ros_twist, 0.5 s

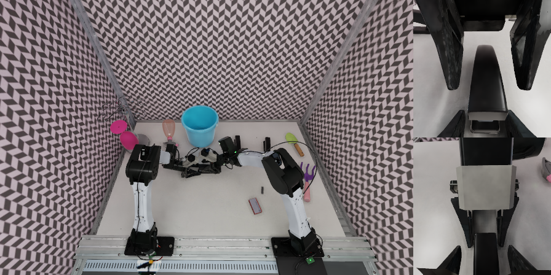R 365 86 56, 0 84 -54, 100 -1 -3, 55. L 366 115 13, -1 -92 -38, -100 0 2, 46. Camera -120 53 885, 64 2 -77, 1 -100 -2

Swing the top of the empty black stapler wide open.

right_twist: {linear: {x: -0.001, y: 0.001, z: -0.004}, angular: {x: -0.01, y: -0.01, z: 0.00}}
right_gripper: {position: 0.054}
left_twist: {linear: {x: 0.001, y: -0.002, z: 0.000}, angular: {x: 0.00, y: 0.00, z: 0.00}}
left_gripper: {position: 0.046}
